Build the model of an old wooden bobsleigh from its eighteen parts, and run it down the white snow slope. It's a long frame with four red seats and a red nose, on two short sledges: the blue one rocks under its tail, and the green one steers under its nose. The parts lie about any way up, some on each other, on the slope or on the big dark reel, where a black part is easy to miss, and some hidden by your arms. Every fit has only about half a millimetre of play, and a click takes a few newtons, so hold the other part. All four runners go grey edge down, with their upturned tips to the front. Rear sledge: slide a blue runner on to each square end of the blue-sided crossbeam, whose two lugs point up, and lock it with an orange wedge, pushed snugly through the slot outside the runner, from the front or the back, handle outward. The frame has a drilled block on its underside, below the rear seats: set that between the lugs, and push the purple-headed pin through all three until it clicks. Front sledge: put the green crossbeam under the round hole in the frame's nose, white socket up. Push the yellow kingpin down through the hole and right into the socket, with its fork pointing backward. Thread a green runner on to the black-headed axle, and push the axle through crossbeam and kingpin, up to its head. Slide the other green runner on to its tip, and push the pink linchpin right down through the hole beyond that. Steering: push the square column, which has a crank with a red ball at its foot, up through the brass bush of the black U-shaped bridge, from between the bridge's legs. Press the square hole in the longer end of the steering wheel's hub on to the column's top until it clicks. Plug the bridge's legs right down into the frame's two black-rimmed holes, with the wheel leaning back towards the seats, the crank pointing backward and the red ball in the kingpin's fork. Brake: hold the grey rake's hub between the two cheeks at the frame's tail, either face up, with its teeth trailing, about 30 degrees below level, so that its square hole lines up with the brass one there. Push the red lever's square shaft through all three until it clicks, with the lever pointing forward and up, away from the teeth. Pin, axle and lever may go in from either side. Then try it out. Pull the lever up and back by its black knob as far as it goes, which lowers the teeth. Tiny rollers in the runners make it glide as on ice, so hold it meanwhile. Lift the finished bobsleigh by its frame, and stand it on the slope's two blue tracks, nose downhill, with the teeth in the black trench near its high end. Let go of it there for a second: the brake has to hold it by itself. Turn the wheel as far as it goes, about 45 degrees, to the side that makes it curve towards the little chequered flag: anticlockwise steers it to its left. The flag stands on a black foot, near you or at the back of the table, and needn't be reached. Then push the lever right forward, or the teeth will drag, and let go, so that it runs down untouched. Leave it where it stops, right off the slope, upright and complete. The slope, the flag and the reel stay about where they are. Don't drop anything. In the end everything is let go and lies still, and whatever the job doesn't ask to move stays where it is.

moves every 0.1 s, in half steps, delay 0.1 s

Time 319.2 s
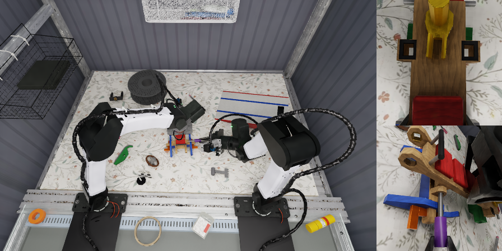C556 R509695363412537531496430571013 L487694378495587549600501509048

R472492491504488506500 L508498504500506502490
R472492491504488506500 L510498506502510498490
R472492491504488504500 L514500507502512494490
R472492491504488504500 L514500505502512490490
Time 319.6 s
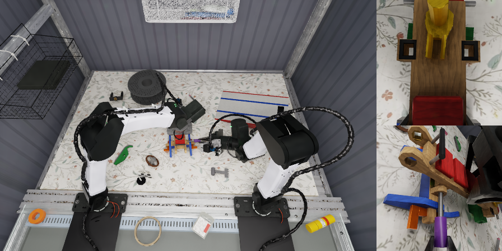C556 R508695363412536530496430571013 L487694378493587548600503509048

R471492489504488504500 L514500505503512488490
R471492487504488504500 L514502501503508486490
R471492487504486504500 L512502499501504484490
R473492487504488504500 L512504497499502486490
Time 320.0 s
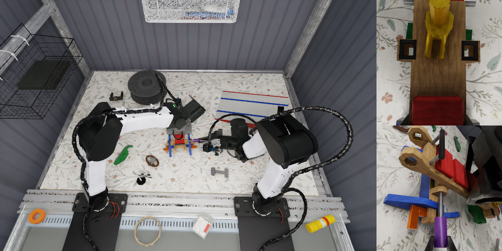C556 R508695363412536530496430571013 L486694379494587549600502508048

R473492489504488504500 L514504493499500488490
R475492489504488504500 L516502495500502492490
R475492487504488504500 L516502495500504494490
R475492487504488504500 L516502497500504494490
R475492487504488504500 L516502495500504494490
R475492487504488504500 L516502495500504494490
R475492487504488504500 L516502495500504494490
R475492487504488504500 L516502495500504494490
R475492487504488504500 L516502495500504494490
R475492487504488504500 L516502495500504494490
R475492487504488504500 L516502495500504494490
R475492487504488504500 L516502495500504494490
R475492487504488504500 L516502495500504494490
R475492487504488504500 L516502497500504494490
R475492487504488504500 L516502495500504494490
R475492487504488504500 L518502495500504494490
R479492489504488504500 L518502495500502492490
R484492491504488504500 L520502495500498490490
R486492491504488504500 L520500495498498496490
R488494491504486506500 L520500495498500500490
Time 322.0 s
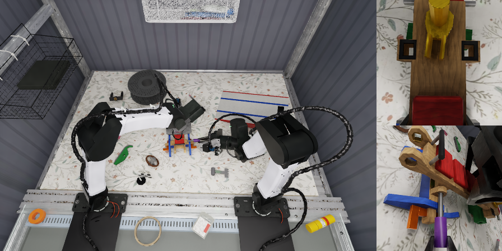C556 R508695363412536530496430571013 L486694378494587549600502508048

R490492492506486506500 L522498501498504500490
R490492494508486504500 L522498505502508498490
R492492492508488504500 L524500507502512494490
R492492492508488504500 L524500507502516490490
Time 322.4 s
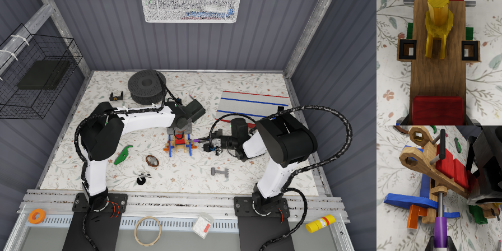C556 R508695363411536529496431572013 L486694378492587548599504509048

R492492492508488504500 L524500507503516486490
R492492492508488504500 L524502507503514482490
R492492494508488504500 L520502505503508478490
R492492494508490504500 L516502503503504478490
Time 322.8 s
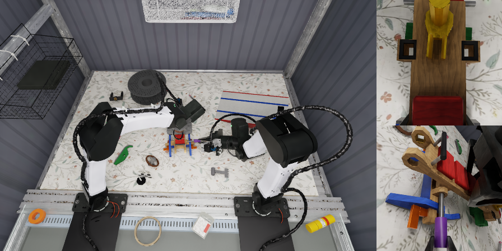C556 R508695363411535528495430572012 L487694378495587548600502507048

R492494496506490504500 L516502499501498482490
R492494496506492502500 L516502497501496486490
R492496496504494502500 L518500499502500492490
R492496496504494502500 L520498499500504496490
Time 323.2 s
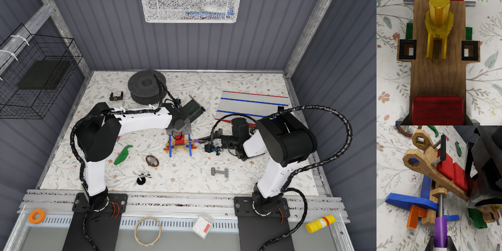C556 R508695363410534526494429571012 L487694378497587549600500507048

R492496496504494502500 L520498501
R492496496504494502500 L520498501
R492494496504494502500 L520498499502504494490
R492494496504494502500 L520498499502504494490
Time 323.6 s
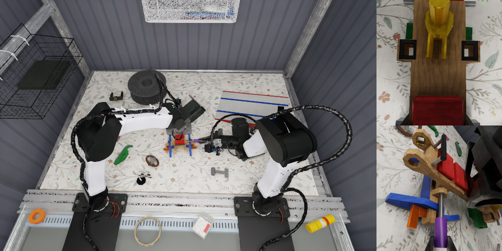C556 R508695363410534526494429571012 L487694378496587549600500507048

R492494496504494502500 L518498499502504494490
R492494496504494502500 L518498501502504494490
R492494496504494502500 L518498499502504494490
R492494496504494502500 L518498501502504494490
R492494496504494502500 L518498501502504494490
R492494496504494502500 L518498499502504494490
R492494496504494502500 L518498499502504494490
R492494496504494502500 L518498501502504494490
R492494496504494502500 L518500499502504494490
R490494494504494502500 L518500499502498494490
R488494493504494502500 L516500497502494494490
R488494493504496502500 L516498497502494500490
R488494495506496502500 L518496499502496504490
R486494495506496502500 L520496505502504504490
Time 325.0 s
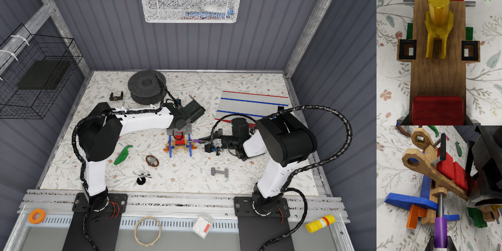C556 R508695363410535526494430571012 L487694378495587548600501509048

R486494493506496502500 L520498507502510502490
R486492493506496502500 L524498509504516496490
R486492493506496502500 L526498509504520492490
R484492493506496502500 L526500509505518484490
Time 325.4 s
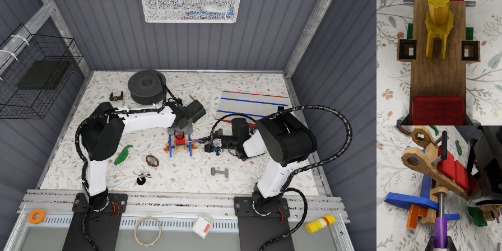C556 R508695363410535527494430571012 L487694378492587548600505509048

R484492493506496502500 L526502509505518478490
R486492491506496502500 L522504505503510474490
R488492493506496502500 L520502503503504474490
R488494491 L518502497501498480490
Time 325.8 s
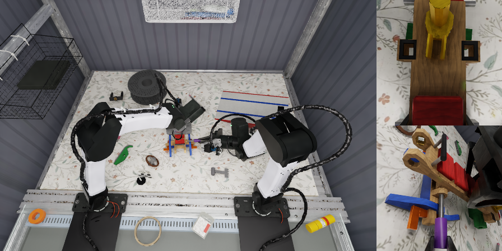C556 R508695363410535527494429570013 L487694379497587550600500506048

R488496491 L516502493501492486490
R488496491 L520502495500498492490
R488496491 L522500497500504500490
R488496491 L524498497
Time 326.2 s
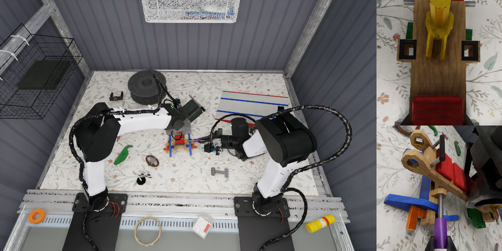C556 R508695363410534527494429570012 L487694379498587550600498508048

R488496491 L522498497
R488496491 L522498499502504496490
R488496491 L522498499502504494490
R488496491 L522498499502504494490
